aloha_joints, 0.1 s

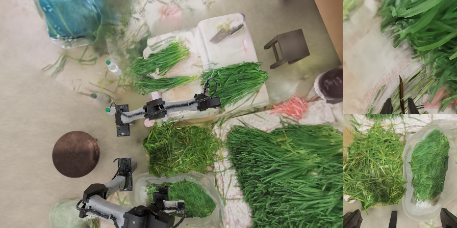R joints -14 78 98 -84 -6 -12, 278 -225 580, 45 -1 -89, -1 -100 0, 93. L joints 5 144 127 -62 -20 -59, 522 282 317, 15 36 -92, 92 -40 0, 20. Camera 305 109 1439, 2 7 -100, 100 -7 1
[0.092, 2.506, 2.221, -1.087, -0.350, -1.035, 0.22, -0.236, 1.361, 1.711, -1.460, -0.101, -0.204, 1.00]

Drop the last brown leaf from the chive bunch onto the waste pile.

[0.091, 2.511, 2.198, -1.057, -0.347, -1.040, 0.23, -0.236, 1.361, 1.711, -1.460, -0.101, -0.204, 1.00]
